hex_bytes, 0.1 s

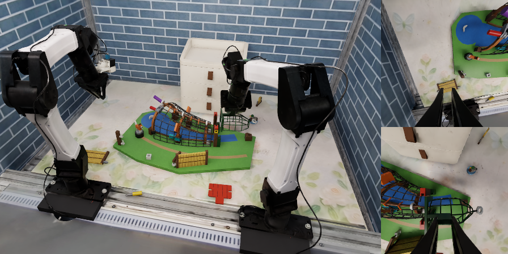R 154 546 794, 0 89 45, 100 1 -2, 23. L -324 495 819, 12 97 23, 89 -1 -45, 16. Camera 704, 0 62 79, 100 0 0

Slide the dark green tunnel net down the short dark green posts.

7BF7F684D8077ED7F6FFF800800800800800800D5B
